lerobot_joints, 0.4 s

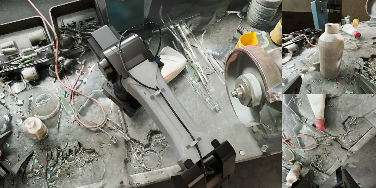R joints 22 112 118 -95 -2 78, 336 -100 212, 1 4 -100, -83 -55 -3, 47. L joints 26 129 29 86 79 17, 346 228 51, 60 -80 -5, -80 -60 -5, 91. Camera 78 -76 903, 37 -9 -92, -23 -97 0
{"right_j1.pos": 21.6, "right_j2.pos": 112.2, "right_j3.pos": 118.2, "right_j4.pos": -94.5, "right_j5.pos": -2.3, "right_j6.pos": 78.0, "right_grip.pos": 52, "left_j1.pos": 26.4, "left_j2.pos": 129.4, "left_j3.pos": 29.0, "left_j4.pos": 85.7, "left_j5.pos": 79.3, "left_j6.pos": 17.2, "left_grip.pos": 99}

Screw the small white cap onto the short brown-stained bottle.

{"right_j1.pos": 21.6, "right_j2.pos": 112.2, "right_j3.pos": 118.2, "right_j4.pos": -94.5, "right_j5.pos": -2.3, "right_j6.pos": 78.0, "right_grip.pos": 52, "left_j1.pos": 26.4, "left_j2.pos": 127.5, "left_j3.pos": 27.6, "left_j4.pos": 86.2, "left_j5.pos": 79.3, "left_j6.pos": 17.3, "left_grip.pos": 100}
